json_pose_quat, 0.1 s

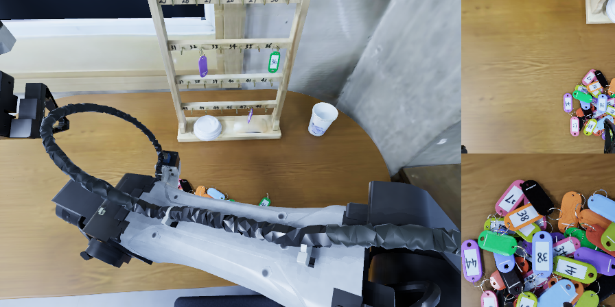R 227 114 91, 48 -2 -88, -12 -99 -5, 32. L 269 273 310, 46 0 -89, 0 -100 0, 93. Camera 55 3 548, 56 -2 -83, -2 -100 1
{"right": {"position": [0.227, 0.114, 0.091], "rotation": [0.008, -0.967, 0.064, -0.247], "gripper": 0.032}, "left": {"position": [0.269, 0.273, 0.310], "rotation": [0.002, 0.971, 0.001, 0.237], "gripper": 0.093}}

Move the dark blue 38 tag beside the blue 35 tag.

{"right": {"position": [0.218, 0.116, 0.078], "rotation": [-0.024, -0.971, 0.056, -0.230], "gripper": 0.031}}
